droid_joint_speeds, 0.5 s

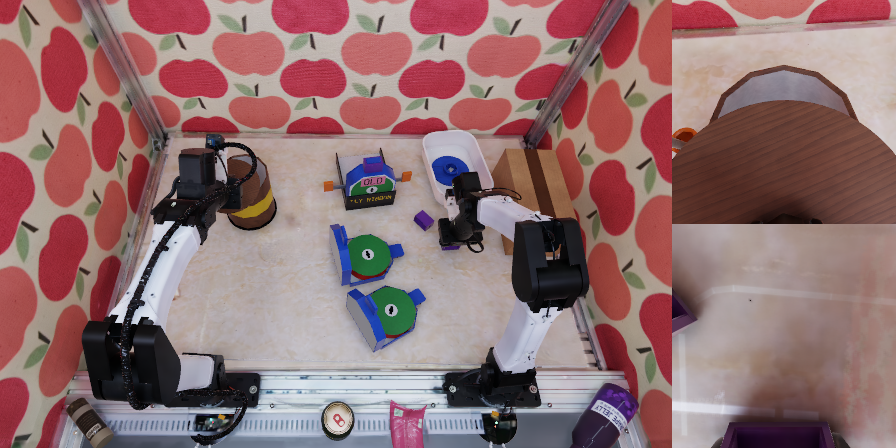R joints 5 109 67 -37 0 1, 372 -270 19, 17 1 -98, 7 -100 0, 46. L joints -3 77 64 -27 0 -1, 400 279 235, 77 -5 -64, -6 -100 1, 23. Camera -141 50 963, 51 -1 -86, 0 -100 1

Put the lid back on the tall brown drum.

[0.00, 0.00, 0.00, 0.00, 0.00, 0.00, 1.00, -0.01, 0.47, 0.33, 0.15, -0.02, 0.01, 1.00]
